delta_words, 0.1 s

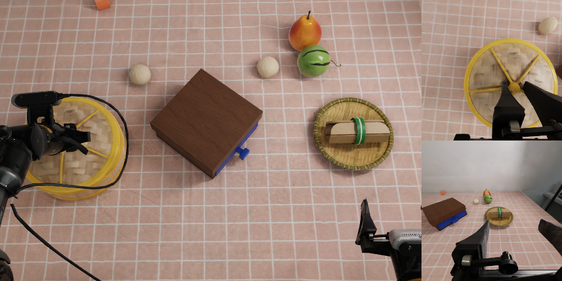R 310 755 179, 1 30 95, 100 -1 -1, 99. L -321 833 349, -4 91 42, 100 1 7, 36. Camera 941, -2 93 38, 100 2 0

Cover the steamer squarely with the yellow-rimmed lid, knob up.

R right 0 tipaway 0 open 1 L left 1 up 1 away 1 close 11
